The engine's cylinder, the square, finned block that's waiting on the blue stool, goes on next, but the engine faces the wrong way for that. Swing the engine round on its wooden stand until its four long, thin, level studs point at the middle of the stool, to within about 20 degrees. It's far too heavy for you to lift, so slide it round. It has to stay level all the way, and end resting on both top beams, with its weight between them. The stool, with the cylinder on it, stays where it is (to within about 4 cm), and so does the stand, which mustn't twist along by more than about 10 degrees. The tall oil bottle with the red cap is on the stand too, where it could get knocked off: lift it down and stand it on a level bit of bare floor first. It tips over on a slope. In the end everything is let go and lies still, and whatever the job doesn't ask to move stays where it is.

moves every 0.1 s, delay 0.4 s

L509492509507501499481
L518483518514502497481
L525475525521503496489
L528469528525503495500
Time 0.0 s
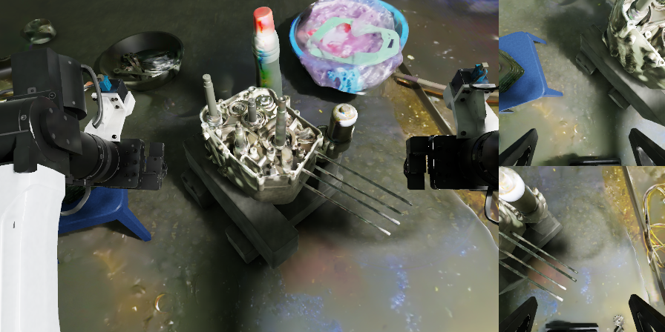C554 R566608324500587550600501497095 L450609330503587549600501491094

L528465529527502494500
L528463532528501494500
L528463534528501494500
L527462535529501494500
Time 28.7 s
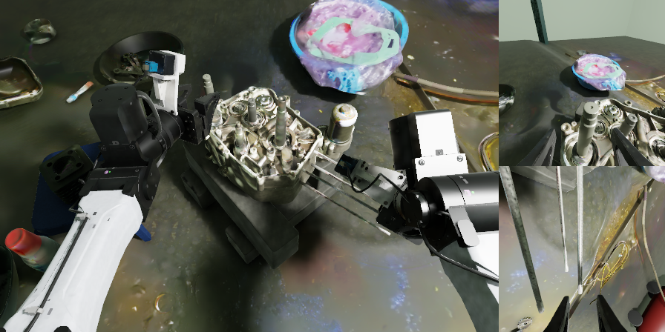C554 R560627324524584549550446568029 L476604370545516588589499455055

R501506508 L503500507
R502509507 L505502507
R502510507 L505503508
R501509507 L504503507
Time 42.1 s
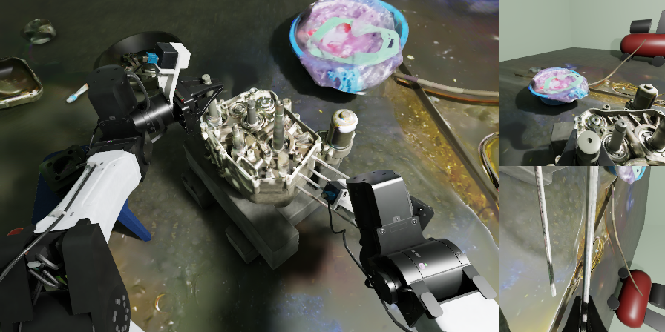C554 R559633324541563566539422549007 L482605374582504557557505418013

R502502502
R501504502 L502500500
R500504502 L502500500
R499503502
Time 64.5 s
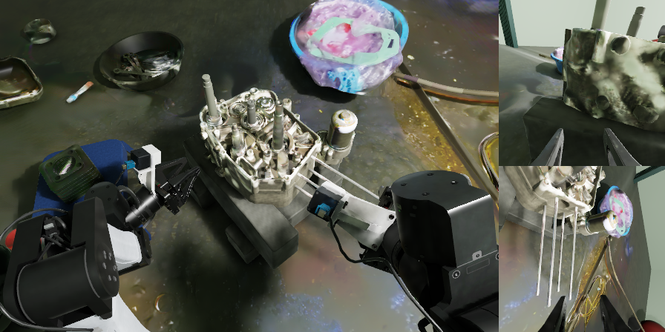C554 R541610313500561579537426556036 L462646359567499574574490433042

R523506500518519491500 L499502504504498503500
R516499501516513495500 L498502503504498503500
R512499501515511496500 L498502503503498502500
R511499501514509496500 L498501503
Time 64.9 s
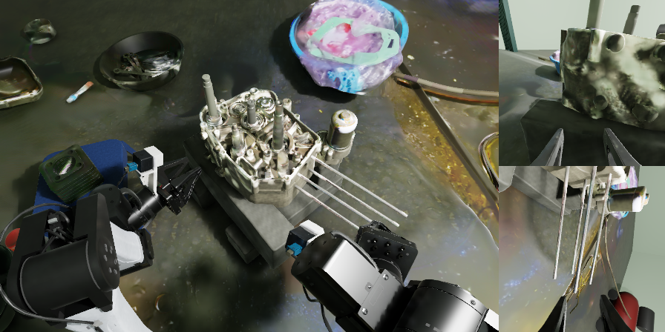C554 R544624307529556577526417550036 L463645359568498574573494432042

R510501501512508495500 L499500502
R510502501511507495500
R509500501512506495500
R508500501512505495500
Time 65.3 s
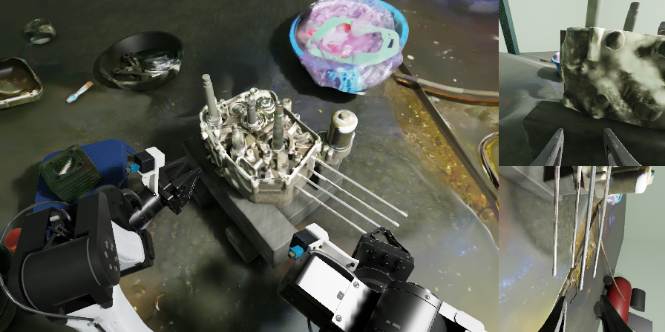C554 R545627307537550578526413543036 L463645360567497575574498433042

R508500501511505495500
R508497501511504496500
R508493502510503496500
R508491502510503497500
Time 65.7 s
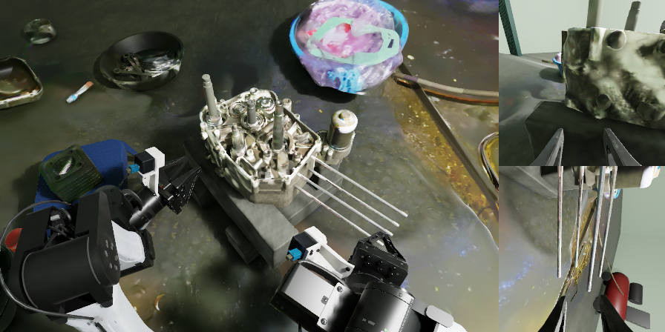C554 R546630307541547578525412540036 L462646360566497575575498434042

R508491502509502497500
R507491502509502497500
R507491502509502496500
R506491502508502497500
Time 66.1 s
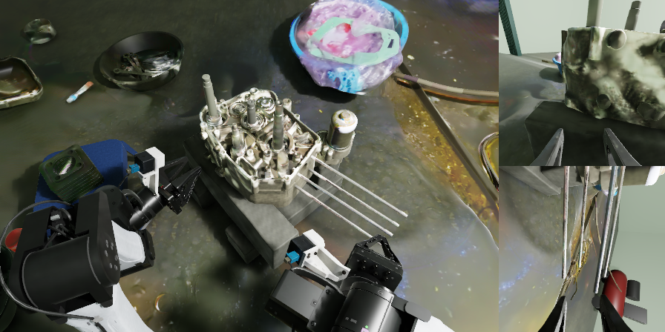C554 R546632307543545578525411538036 L462646360566497575575498434042

R505492502506501497500
R503494501504501498500
R502496501503500499500
hold
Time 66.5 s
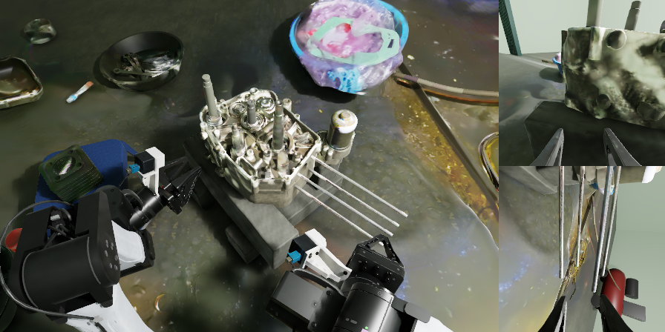C554 R547631307545542579524409535036 L462646360566497575575498434042

hold
hold
hold
hold
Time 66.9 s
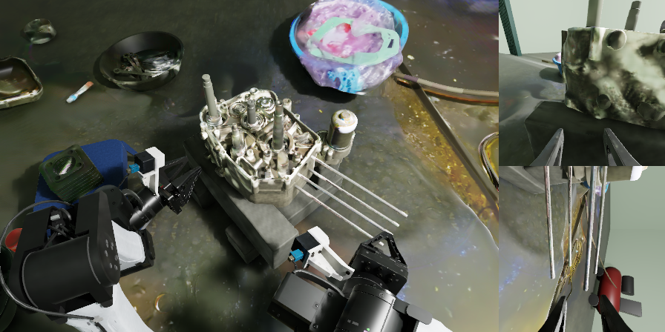C554 R548629307546538580523408530036 L462646360566497575575498434042

hold
hold
hold
hold
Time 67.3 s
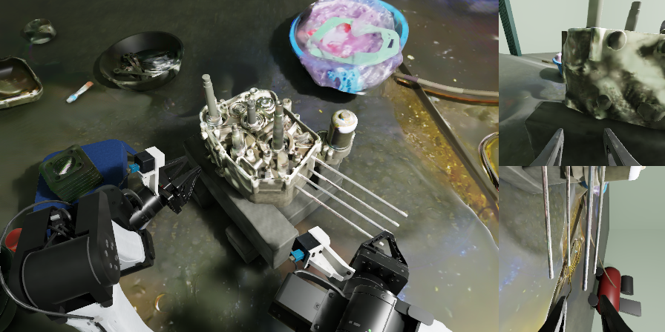C554 R548629307546537581523407530036 L462646360566497575575498434042

R502502503501500498500 L503498503500501500460
R504503507504500495500 L506495507500501499460
R506503511506500493500 L509493511500501499479
R506500514508500492500 L509494512
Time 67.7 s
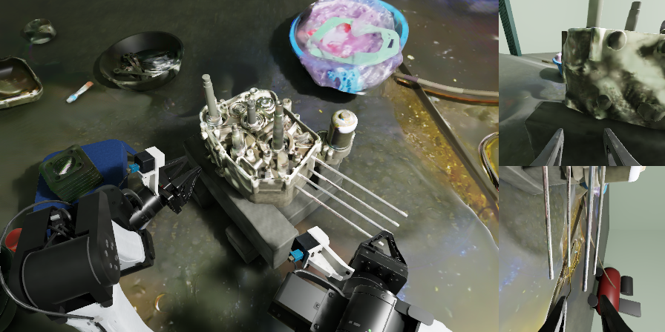C554 R547629307545537581523407530036 L462646360566497575575498434042

R502496512507500495500 L504498509
R499493513508499495500 L502498509499499498500
R498493513508499496500 L501498509
R500496512507500495500 L503496510
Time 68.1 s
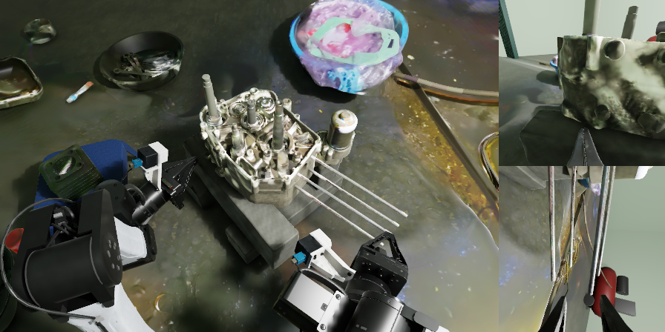C554 R550632308547534581517406529036 L465643362568495573573500432000

R499493510505500497500 L502497507
R498491510506500498500 L501497506
R499492509506500498500 L501497507
R501496509506500498500 L502496508499499499500
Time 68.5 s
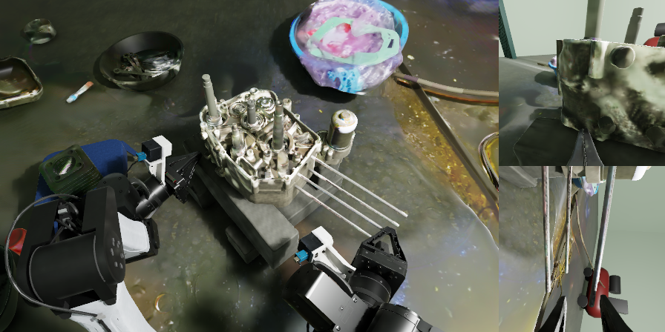C554 R551633311548526584511403524036 L467642365569495572572499431000

R501494509507500498500 L502495508
R499492508506500500500 L500497506
R497491506505499501500 L499500504
R497490505504499503500 L498501502
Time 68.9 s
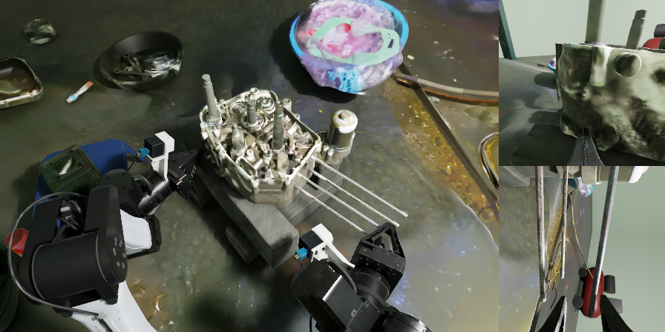C554 R551633313549522584508402521036 L468642366569495572572499431000

R498493503504500503500 L498501502
R499495503503500503500 L498500502
R498496502503500503500 L498500502
R499497502502500502500 L498500501
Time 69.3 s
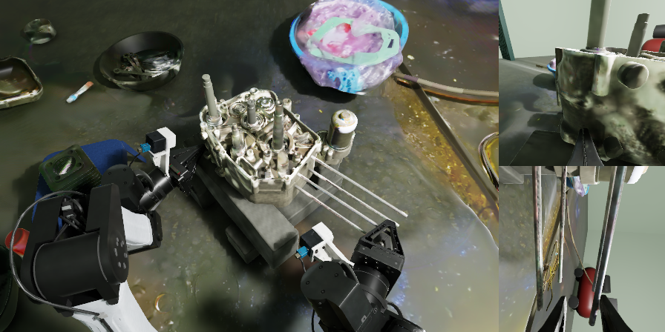C554 R552632315549517585505402517036 L469641367570494572572498430000

R499499501
hold
hold
hold
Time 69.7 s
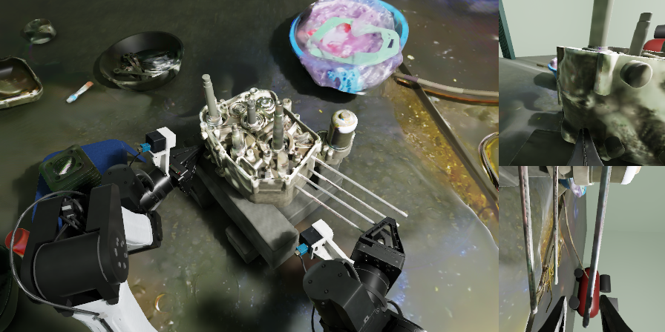C554 R552631315549516585506401515036 L468641368569495572572498431000

R500501500500499500465 L502498501
R500501500500499500465 L504497502
R500500500500500500486 L505497504502500500500
R500502500496499497495 L506496504
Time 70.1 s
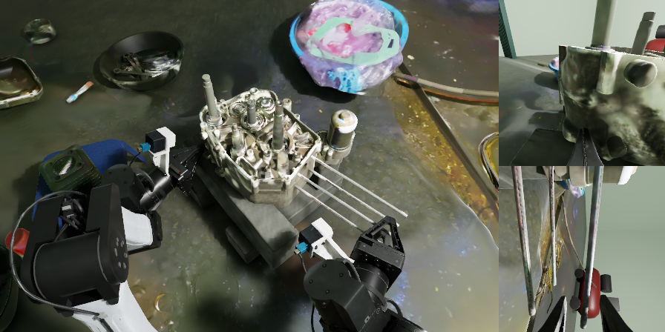C554 R551631315549516586507401514036 L468641368568495573573497431000

R500502500496499496495 L506495505
R500502500496499496500 L507495505
R499502500496499496496 L509495506
R499502500496499496496 L511495506
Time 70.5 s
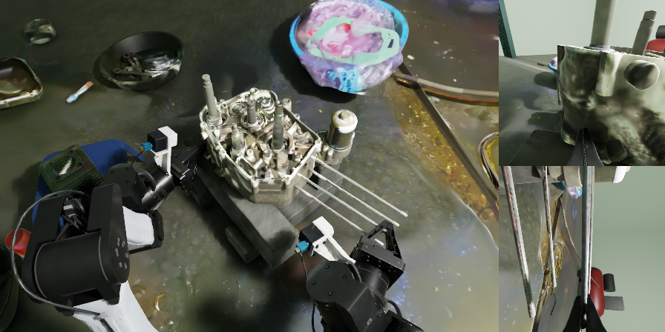C554 R551631315549515586511401511006 L469641369568495573573497432000

R499501500496499496496 L512496504502503500500
R499501500496499496496 L512497502502503500500
R499501500496499496496 L512497501502504500500
R499501500497499496496 L512498501502504501500
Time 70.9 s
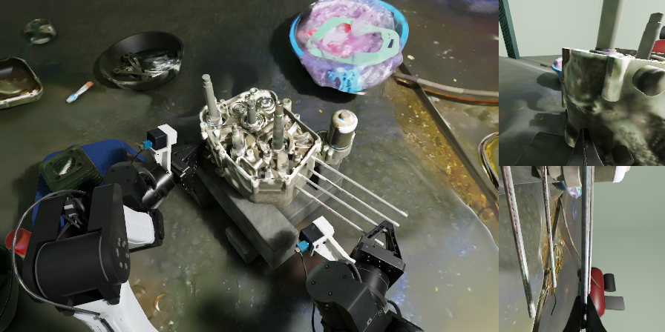C554 R551631315549515586512401511006 L469640370566494575575497434000

R499501500497499496496 L513498501502504501500
R499501500497499496496 L513498500502504501500
R499501500497499496496 L512498499502504501500
R499501500497499496496 L512499497501505501500
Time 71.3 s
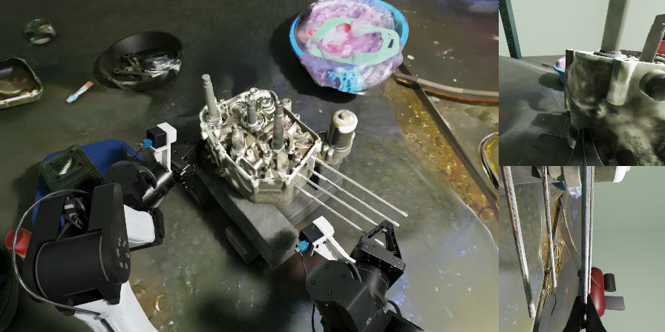C554 R551631315549516586512401511006 L468640371566494575575497434000

R500501500497499496496 L512500496501505501500
R500501500497499496496 L512500496501505501500
R500501500497499496496 L512500496501505501500
R499501500497499497496 L512500496501505501500
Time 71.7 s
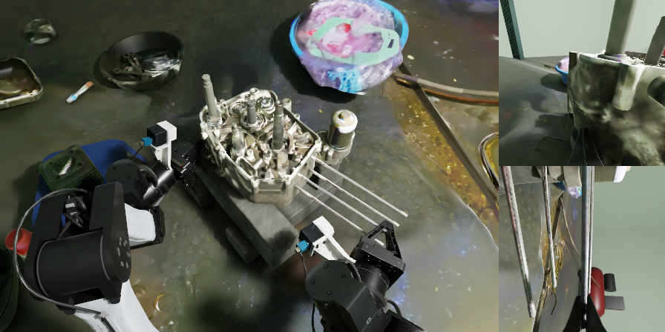C554 R551631315549516586512401511006 L468640372564494576576497435000

R499501500497499497496 L512499496501506501500
R500501500497499497496 L504500496500503500500
R500501500497499497496 L497501496500500500500
R500501500498499497496 L500503487499507501500
R500501500498499497496 L502505481499512502500
R500501500498499497496 L503506476499516502500
R500501500498499497496 L503506480499514502500
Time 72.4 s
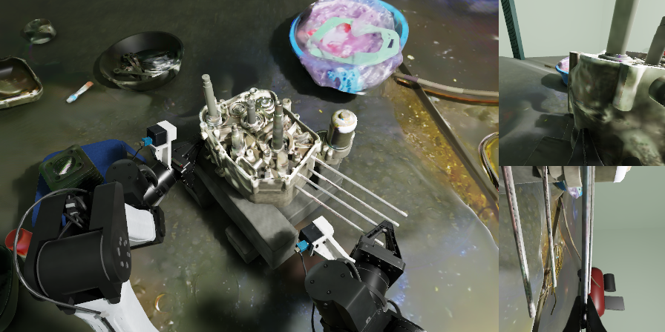C554 R551631315549516586511401512006 L468640372564494577577497436000

R500501500498499497496 L503505486499510502500
R500501500498499497496 L504504492499506501500
R500501500498499497496 L505504496499504501500
R500501500498499497496 L508503496500505501500
R500501500498499497495 L511502497500507501500
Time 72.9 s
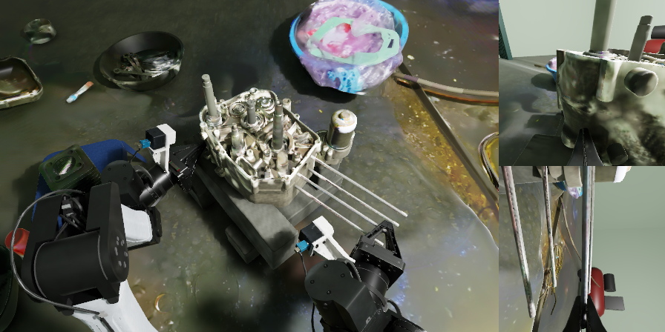C554 R551631315549516586511401512006 L469640368571495570570498429000

R500501500498499497496 L512502497500507501500
R500501500498499497496 L515501497500507501500
R500501500498499497495 L518501497500506501500
R500501500498499497496 L517501497500506501500
R500501500498499497496 L517501497500506501500
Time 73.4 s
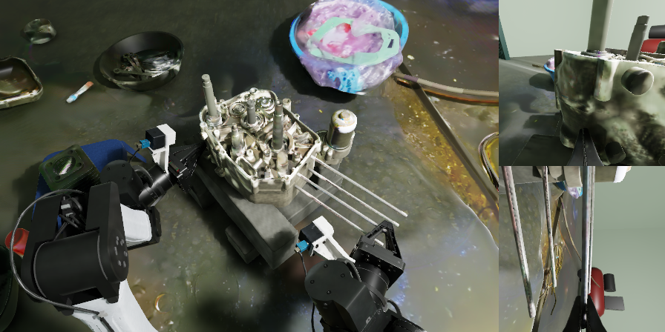C554 R551631315549516586511401512006 L469640368572495569569498427000

R500501500498499497496 L517501497500506501500
R500501500498499497495 L517501497500506501500
R500501500498499497495 L517501497500506501500
R500501500498499497495 L517501497500506501500
R500501500498499497495 L517501497500506501500
R500501500498499497495 L517501497500506501500
R500501500498499497495 L517501497500506501500
R500501500498499497495 L517501497500506501500
R500501500498499497495 L517501497500506501500
R500501500498499497495 L517501497500506501500
R500501500498499497495 L517501497500506501500
R500501500498499497495 L517501497500506501500
R498505500496498497495 L521499497500508501500
R496510500494496496495 L524498497501511501500
R494514500492495495495 L527497496501513501500
R493519499490493495495 L530496496502515501500
R492523499489492494495 L533495496502515501500
R490527499487491494495 L536494496502516501500
R488531498485489493495 L539492495502517501500
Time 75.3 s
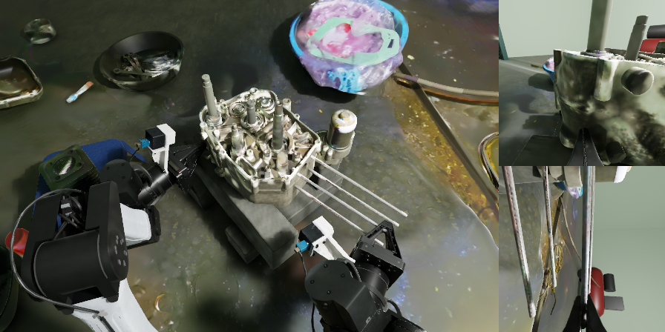C554 R551631315549516586511401512006 L469640368574495568568498426000

R486535498483488493495 L542491495503518501500
R485535498484488493495 L541491495503517501500
R485535497484487493495 L541491495503515501500
R484535497484487494495 L541491495503514501500
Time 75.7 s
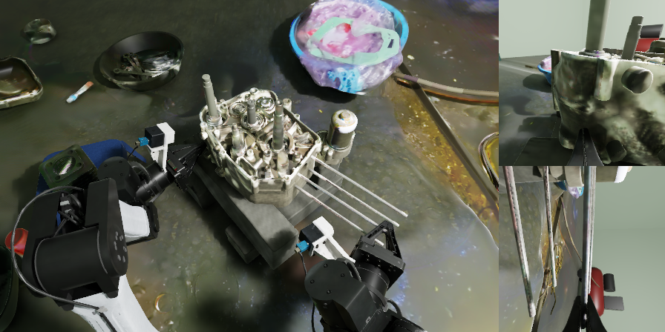C554 R551631315549516586511401512006 L469640368577495564564498423000

R483535496485487494495 L541491496503513500500
R483535496485487494495 L542491496503513500500
R483535495485487494495 L542491496503512500500
R482535495485486495495 L542491495503512501500
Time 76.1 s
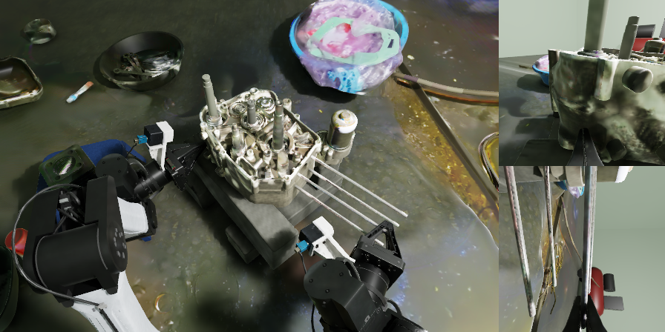C554 R551631315549516586511401513006 L469640368579495561561498421000

R482535495485486495495 L542491495503512501500
R481535495485486495495 L542491495503512501500
R481535495485486496495 L542492495503512501500
R481535495485485496495 L542492495504512501500
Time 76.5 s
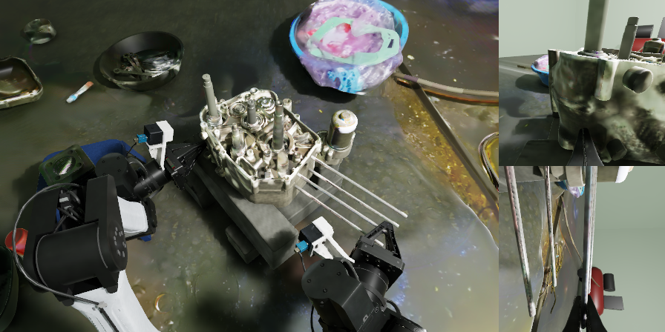C554 R551631315549516585511401513006 L469640368580495560560498420000

R480535495485485496495 L542492494504512501500
R480535494485485497495 L542492494504513501500
R479535494485485497495 L542492495504513501500
R500500500500500500495 L500500500500500500500
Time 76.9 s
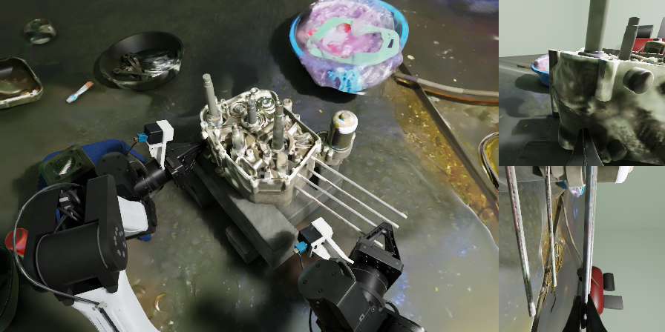C554 R551631314550516585510401513006 L469640369580495560560497420000

R500500500500500500495
R503500504 L499500495
R501501504 L500500495
R501502503 L501500495
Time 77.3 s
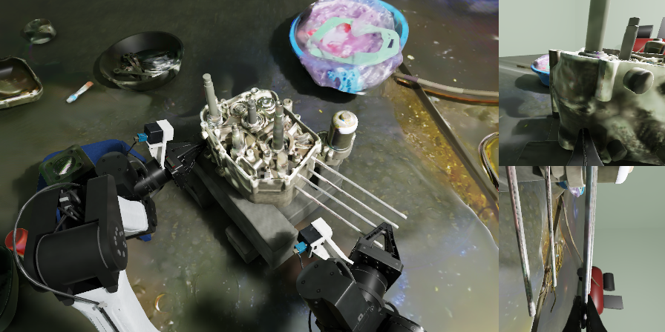C554 R551631314550516585510401513006 L469640369580495560560497420000

R500502503 L500500495
R500502502 L500500496
R500502502 L500500496
R499505502499498500495 L506499495501502500500
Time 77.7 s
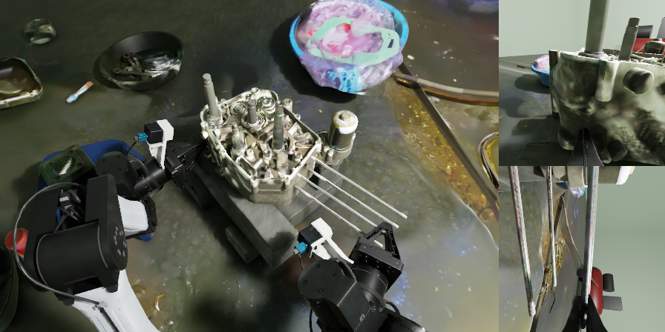C554 R551631315549517585509401514007 L469640369580495560560497420000

R496508502498496500495 L512498494501504500500
R495510502497494500495 L518497493502506501500
R493513502496493499495 L523495493503507501500
R491515502495491499495 L528494492503509501500
R489517503494490500495 L534493492504510501500
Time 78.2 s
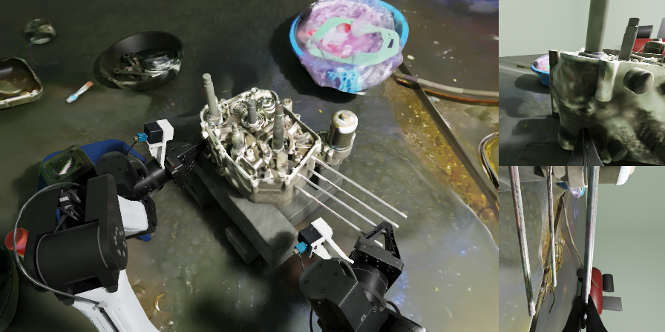C554 R551631315549517586509401514007 L469640369580495560560497420000

R487520503493489500495 L539492491504512501500
R486522503492488500495 L545491490505513501500
R485522502492488500495 L544491491505513501500
R485522502492488500494 L544491491505513501500
